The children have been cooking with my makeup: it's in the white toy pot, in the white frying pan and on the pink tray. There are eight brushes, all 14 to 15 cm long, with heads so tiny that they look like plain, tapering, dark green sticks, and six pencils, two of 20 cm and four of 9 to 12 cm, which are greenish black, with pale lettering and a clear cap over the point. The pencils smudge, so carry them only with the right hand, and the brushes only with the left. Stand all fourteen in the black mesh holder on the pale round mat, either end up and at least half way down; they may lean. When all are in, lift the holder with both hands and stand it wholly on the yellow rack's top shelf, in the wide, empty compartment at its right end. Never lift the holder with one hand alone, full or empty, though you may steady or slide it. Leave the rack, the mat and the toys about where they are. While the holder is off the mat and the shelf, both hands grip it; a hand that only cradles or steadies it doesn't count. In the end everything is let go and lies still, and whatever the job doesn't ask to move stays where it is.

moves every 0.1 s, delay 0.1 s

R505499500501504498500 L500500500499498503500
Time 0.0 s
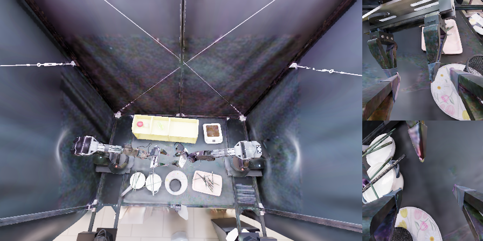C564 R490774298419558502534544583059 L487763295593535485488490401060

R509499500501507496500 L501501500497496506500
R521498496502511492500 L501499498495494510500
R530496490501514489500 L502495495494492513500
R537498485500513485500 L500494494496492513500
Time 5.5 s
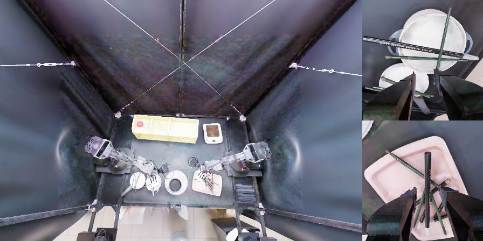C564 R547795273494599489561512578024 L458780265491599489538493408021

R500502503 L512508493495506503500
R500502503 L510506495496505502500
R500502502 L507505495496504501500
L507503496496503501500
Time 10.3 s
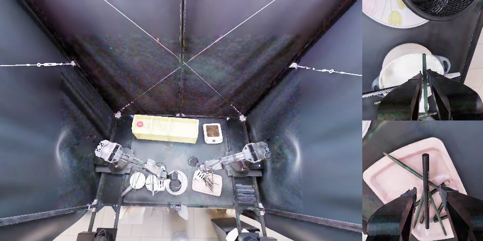C564 R547796274495599488562512578024 L473783258499598479502479402005

L526471487495515480496
L526470487495515480496
L525469486495514480496
L525469486495514480496
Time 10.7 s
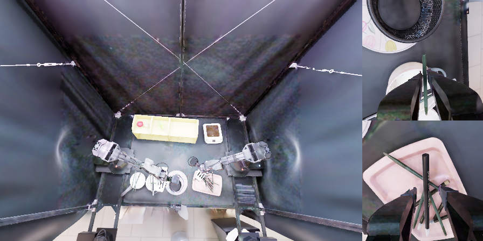C564 R547796274495599488562512578024 L480777256512596475482477404005

L525469485495515480496
L525468485494515480496
L525468486494514480496
L525467487494513480496
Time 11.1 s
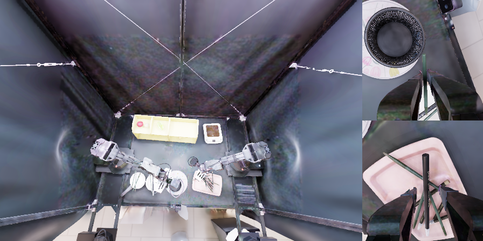C564 R547796274495599488562512578024 L486771252525591467459479411005

L522470490495510483496
L519473492495508486496
L513478494496504491496
L509481496497501494496
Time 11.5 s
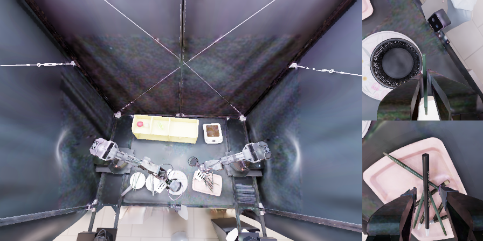C564 R547796274495599488562512578024 L491766250533585460445483418005

L507483498498500495496
L507484498498499496496
L507485498498499496496
L506486498498499496496
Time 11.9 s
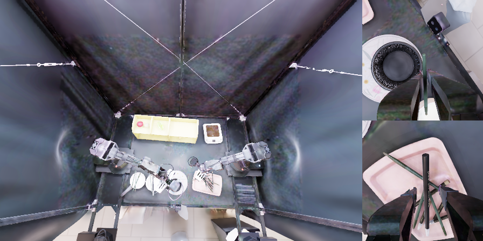C564 R547796274495599488562512578024 L492765249535584459444484419005

L504489499498499497496
L503492499
L501496499
hold
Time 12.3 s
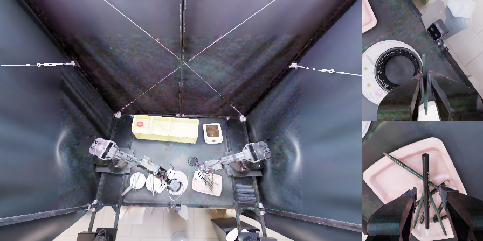C564 R547796274495599488562512578024 L493762249537583458444484419005

hold
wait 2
R497500502 L501498499499504499496
R494502505 L503496498499507497496
R493507504 L506491496497513495496
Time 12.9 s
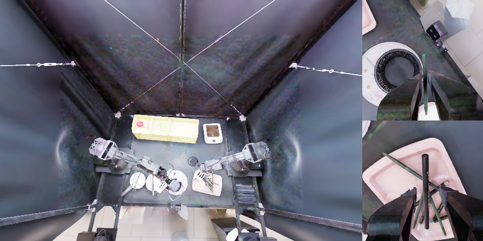C564 R547796274495599488562512578024 L494762249537582456442484420005

R493510501 L508489494496517494496
R492511499 L509491493495518494496
R493513498 L508494492495518494496
R494513499 L508496491495519494496
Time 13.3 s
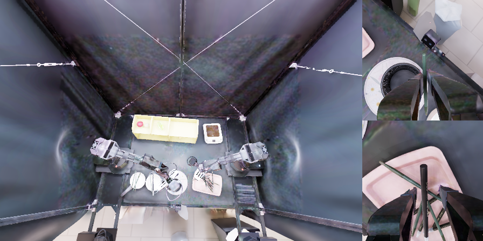C564 R545800275496599488562512577024 L496757247535576446425488435005

R495513499 L508498491494519494496
R497508499 L508499492494519495496
R498504500 L508499492494519495496
L508500491495520495496
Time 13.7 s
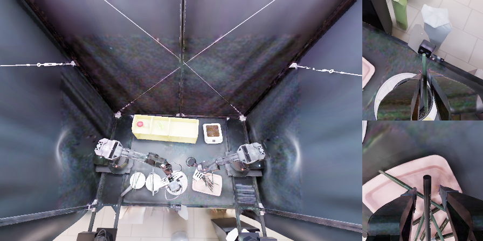C564 R543804275495599488562512577024 L499755245527570434411493455005

L508500491494520494496
R500500500500500500476 L505512495495516496496
R500500500500500500476 L503523498496512497496
R500500500500500500489 L500534503498507500496
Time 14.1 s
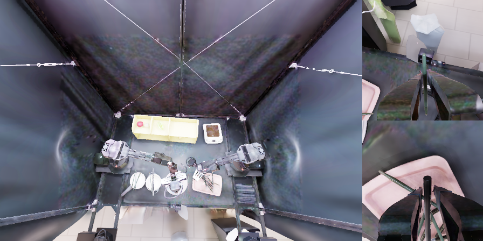C564 R543804275495599488562512578007 L502756243517565426403499476005

L497540506498503501496
L495539507
R500495500 L494540508499500503496
R501489500 L493542508499500503496
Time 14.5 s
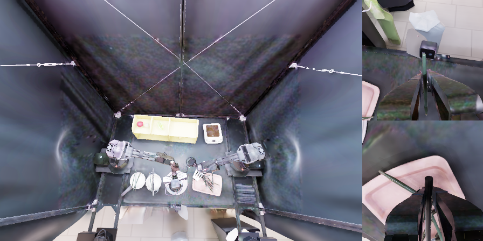C564 R544804275495599488562512578003 L503767245516563424402501481005

R501483501 L493540508500500503496
R498477500 L493534506500500503496
R496477500 L493526503499500503496
R495479500 L493521503499500503496
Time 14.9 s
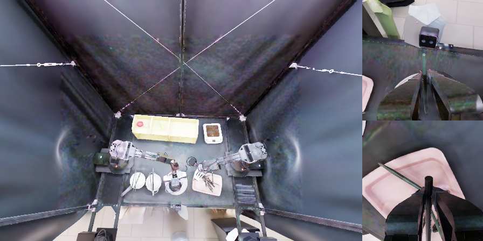C564 R545800275497599488562511578003 L502777248516564424402501480005

R495485500 L494514502
R496490500 L494510500499500503496
R496493500 L494507499499501503514
R496494500 L494508499500501503509
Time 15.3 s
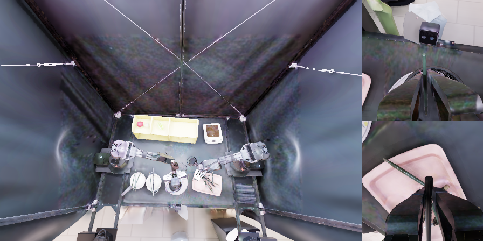C564 R545797275497599488562511578003 L502780249516563424402501480006

R495494500 L494507499500501503505
R495494500 L494507499
R496496499 L495506499
R498498500 L497503499
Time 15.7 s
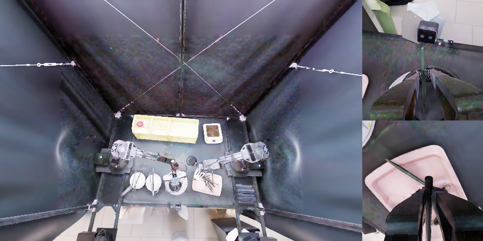C564 R544796275496599488562512578003 L502781249515564424402499480013

L497502499
L499501500
L498495504
L498490508
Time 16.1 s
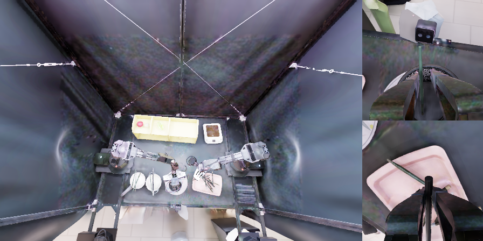C564 R544795275495599488562512578003 L501782248513564424402498481013

L496476512
L494462514502499499500
L496468510
L487472504505501499507
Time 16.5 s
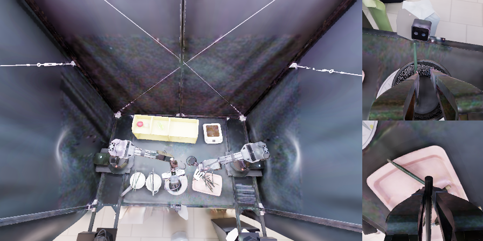C564 R544795275495599488562512578003 L498776252512565425402496481013

L477472500508503501507
L476474498508503501505
L469484495510504503500
L463492495513504504500
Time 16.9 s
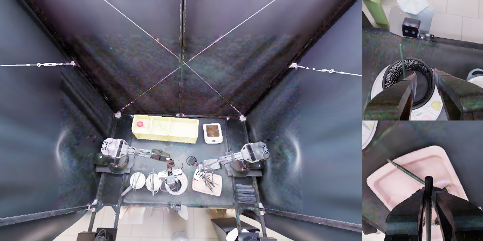C564 R544795275495599488562512578003 L492769253509571431402495482020

L463495495512505503500
L462500496512505503500
L462506497513505504500
L463508497513504504500
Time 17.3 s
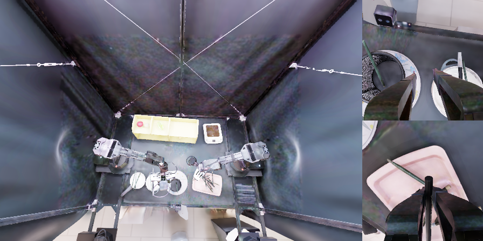C564 R544795275495599488562512578003 L478769252502581442402491485020

L464511497512504504500
L463514497512505504500
L464516497512505503500
L463517497513505504500
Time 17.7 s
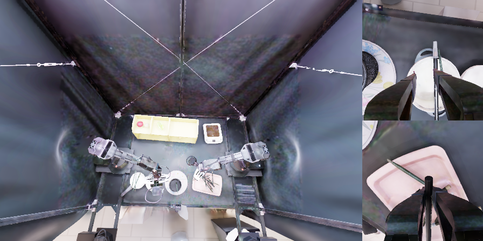C564 R544795275495599488562512578003 L465773251493589455402486488020

L463517497513504504500
L464517498513504504500
L464517498512504504500
L464518498512505504500
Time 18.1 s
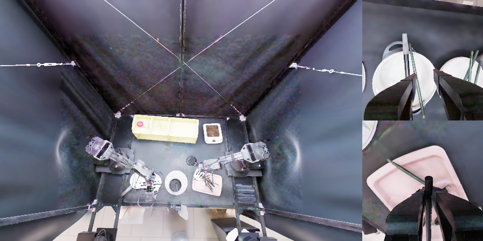C564 R544795275495599488562512578003 L452780250485594470402481489020

L465517497512505503500
L466517497512505503500
L470515498511504503500
L474513498509504503500
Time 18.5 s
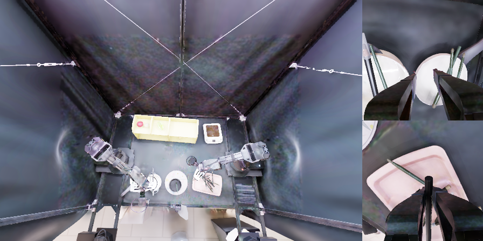C564 R544795275495599488562512578003 L439786249479597484403478491020

L479512499508503503500
L483511500506502502500
L487509500505502502500
L489508500505502501500
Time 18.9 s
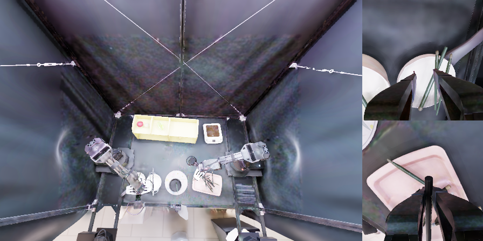C564 R544795275495599488562512578003 L432789249475597493404475491020

L491507500504502501500
L490506500504502501500
L492506500504501501500
L492506499504501501500
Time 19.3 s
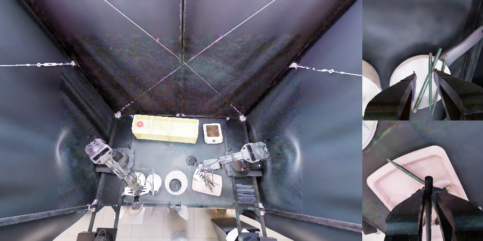C564 R544795275495599488562512578003 L429791249474597497404474491020

L493505500503502501500
L495504500
L498503500
L499503500
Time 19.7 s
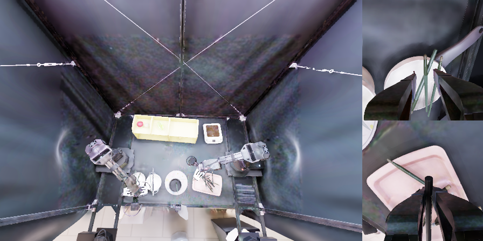C564 R544795275495599488562512578003 L427792248473596499404473492020

L499502500
L499502501
L499502500
hold
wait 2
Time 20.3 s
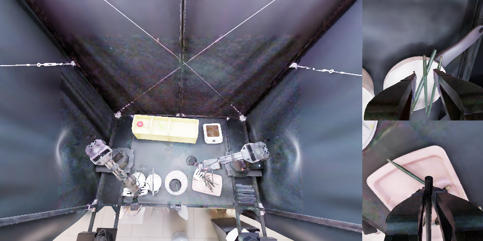C564 R544795275495599488562512578003 L427792248473596500404473492020

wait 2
L500503501
L499506502
L499505501
L499506502
L498507502
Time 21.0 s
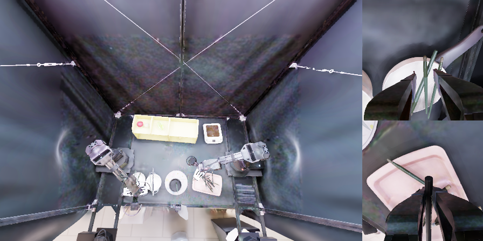C564 R544795275495599488562512578003 L426794249473596501404473492020

L498506501
L498507501
L498508502
L499506501
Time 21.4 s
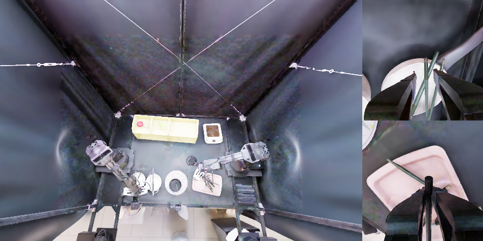C564 R544795275495599488562512578003 L426796250473596501404473491020

L499506501
L498507502
L498506501
L498506502
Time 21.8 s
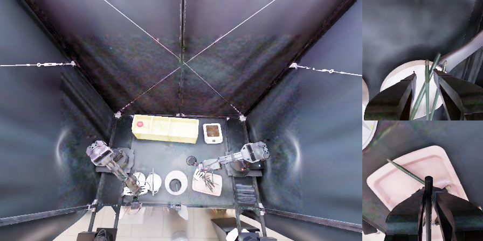C564 R544795275495599488562512578003 L425798250473596501404473491020

L498507501
L498506501
L499503501
hold
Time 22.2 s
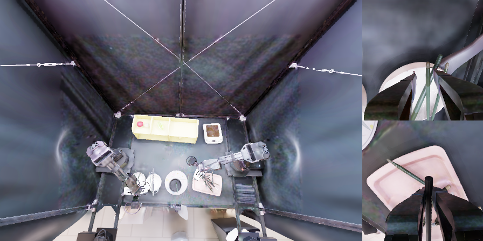C564 R544795275495599488562512578003 L425800250473596501404473491020

hold
hold
hold
hold
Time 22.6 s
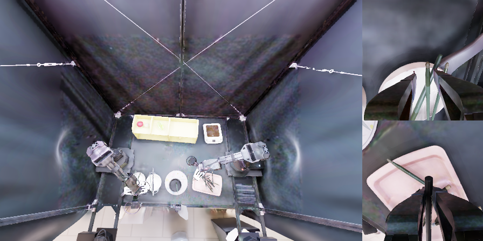C564 R544795275495599488562512578003 L425800251473596501404473492020

hold
hold
R496494497500497503498 L500500499500500500480
R491489495500494505498 L500500500500500500480
